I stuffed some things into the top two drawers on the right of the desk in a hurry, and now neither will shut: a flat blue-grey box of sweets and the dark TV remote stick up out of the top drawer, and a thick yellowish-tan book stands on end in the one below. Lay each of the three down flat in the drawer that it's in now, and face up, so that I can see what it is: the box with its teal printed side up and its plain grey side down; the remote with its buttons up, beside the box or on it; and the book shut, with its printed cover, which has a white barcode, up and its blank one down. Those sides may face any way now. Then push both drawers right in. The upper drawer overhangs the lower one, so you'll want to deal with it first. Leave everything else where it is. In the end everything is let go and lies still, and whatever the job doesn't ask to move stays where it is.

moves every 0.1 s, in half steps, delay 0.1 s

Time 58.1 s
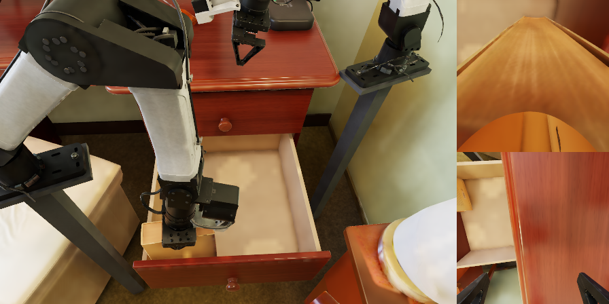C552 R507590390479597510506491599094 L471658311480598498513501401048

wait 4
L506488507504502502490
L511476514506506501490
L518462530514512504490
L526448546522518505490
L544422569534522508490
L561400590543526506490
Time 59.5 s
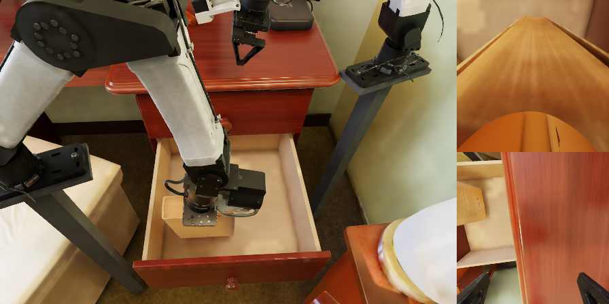C552 R507590390479597510506491599094 L484650324482595524502525403048

L504470602569494506490
L496478605573494508490
L497478608576496507490
L507472610579500504490
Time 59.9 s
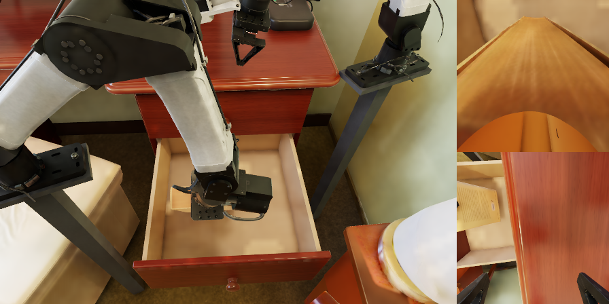C552 R507590390479597510506491599094 L485652333480588544503545411048

L517472612581504498490
L521472612585506496490
L521476607585508496490
L520478605585510496490
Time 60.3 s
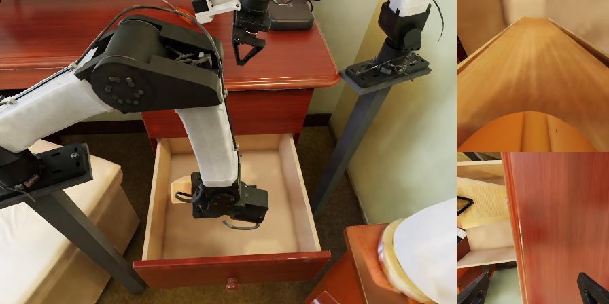C552 R507590390479597510506491599094 L484659344478573565501567426048

L514488598576510496490
L509492589567510497490
L514474574558508497490
L511468564551508498490
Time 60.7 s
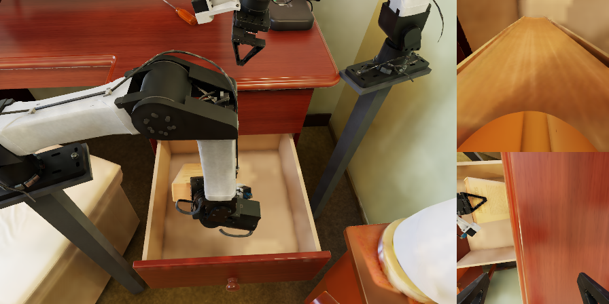C552 R507590390479597510506491599094 L480670351477562575501577436048

L512460558546508500490
L516454553544508500490
L514454548539506500490
L515454541533506499490
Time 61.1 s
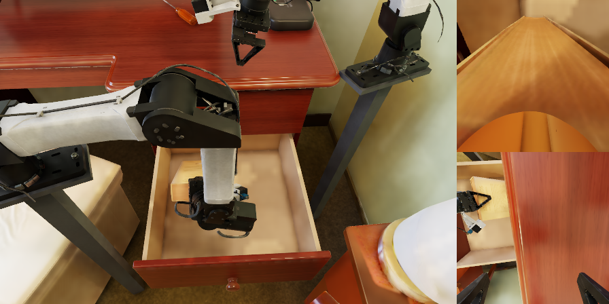C552 R507590390479597510506491599094 L480672353477559577500579439048

L513458536529506499490
L510466533524504500490
L510472528520502500490
L508478526516502498490
L507480525515502500490
L504486521512500499490
L503490519510500498490
L502496516505500498490
L502496516505500498490
L502496516505498498490
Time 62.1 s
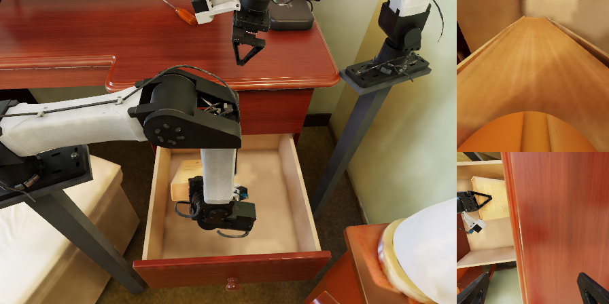C552 R507590390479597510506491599094 L480672354477559578500580440048

L503496514505498498490
L503496514505498498490
L504496515505498498490
L503496514505498498490
L503496514505498498490
L503496512
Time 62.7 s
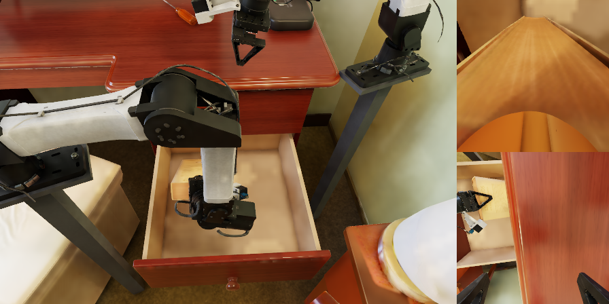C552 R507590390479597510506491599094 L480672354477559578500580440048

L503496508
L502496505
L501496503
L501494503
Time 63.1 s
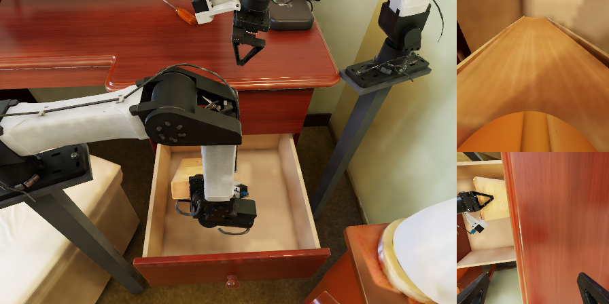C552 R507590390479597510506491599094 L480673355477558578501580440048

L501494503
L501494503
L501494503
L501496503
L501496503
L501496503
L501496503
L501496503
L501496503
L501496503
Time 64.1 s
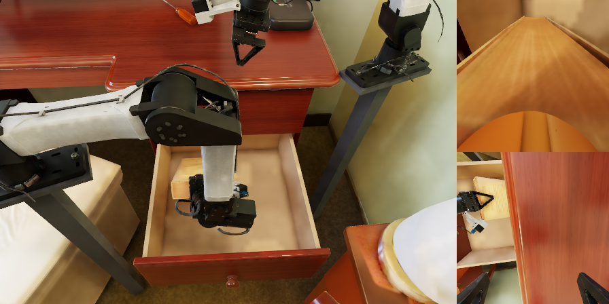C552 R507590390479597510506491599094 L480673355477558578501580440048

L502496501
L502496501
L502496501
L502496501
L498500499498502504517
L493504497495502507517
L489510495490502509540
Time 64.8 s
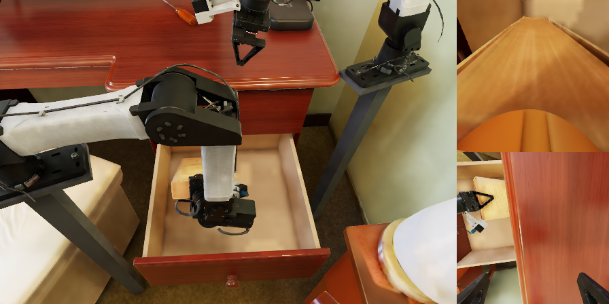C552 R507590390479597510506491599094 L480672356477557579502581442064

L487520490484502511526
L486536483480502511518
L484550476476502511505
L485570465471502511500
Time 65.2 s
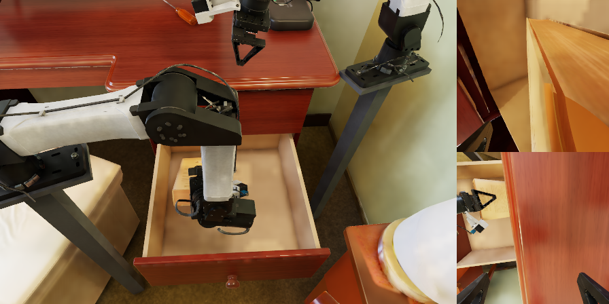C552 R507590390479597510506491599094 L480673356478557579502581442093

L482586457468500512500
L479594449463500514500
L474596445461500515500
L469590447460500517500
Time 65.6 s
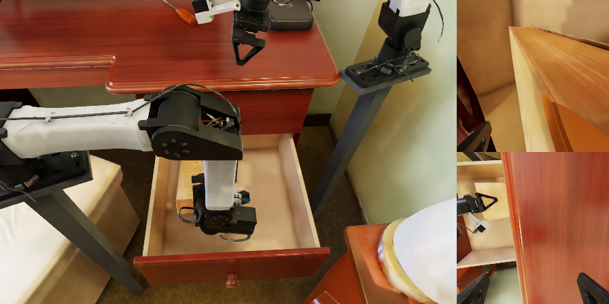C552 R507590390479597510506491599094 L482683354480561577504579439094

L465584450460498517500
L464574454462498518500
L465566456463500519500
L466554459466500518500
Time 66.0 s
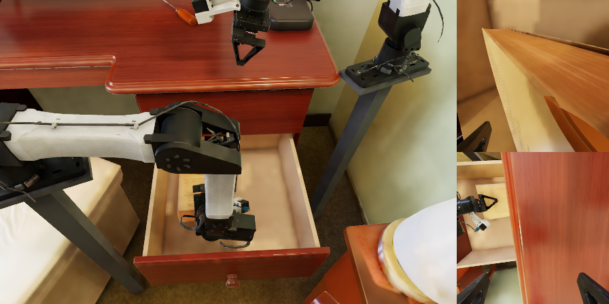C552 R507590390479597510506491599094 L482690351480565573504575434094

L469546460468502519500
L472542464470502518500
L475540463470502518500
L476536459467502516500
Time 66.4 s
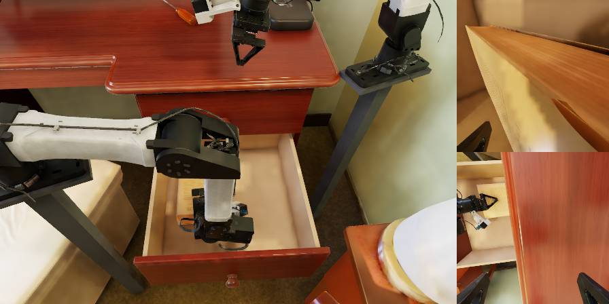C552 R507590390479597510506491599094 L481695350479568571504573431094

L475530457465502515500
L479526454463502514500
L481522453461502514500
L490520452463504510500
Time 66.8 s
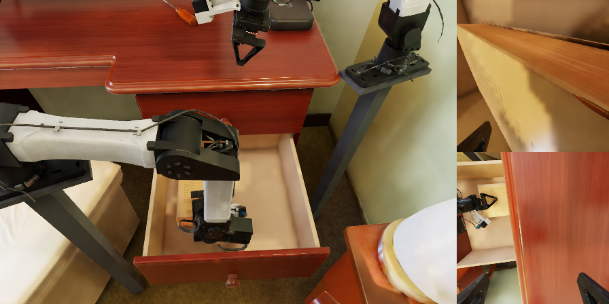C552 R507590390479597510506491599094 L479697348478571567505569428094

L498516454464504508500
L509510454465504504500
L518506453464504502500
L519506456467504501500
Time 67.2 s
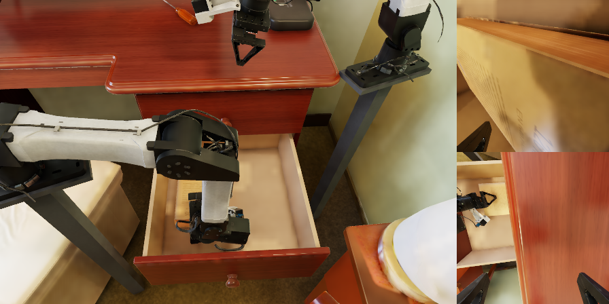C552 R507590390479597510506491599094 L478698347478574563504566425094

L520504459469504502500
L520504463471504502500
L520504463473504501500
L520504463473502501500
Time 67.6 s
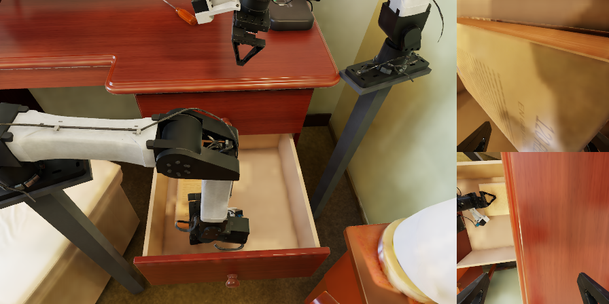C552 R507590390479597510506491599094 L478698346478575562504564423094

L520502465473502501500
L517504466475502502500
L505510467477500503500
L489518471480500506500
